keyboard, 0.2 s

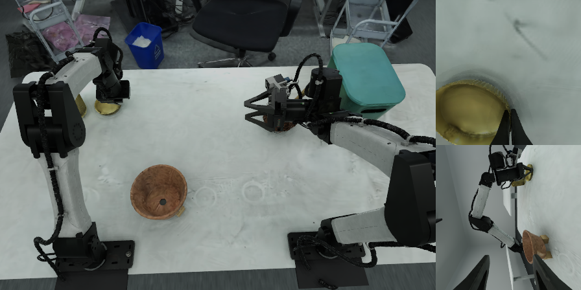R 84 522 375, -98 15 11, 14 99 -3, 53. L -343 710 545, -9 98 17, 99 7 13, 3. Camera 728, 1 89 47, 100 -1 0

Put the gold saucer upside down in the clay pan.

R> a4 f2 s1 i5 q1 j1 z39 L> r22 s1 x3
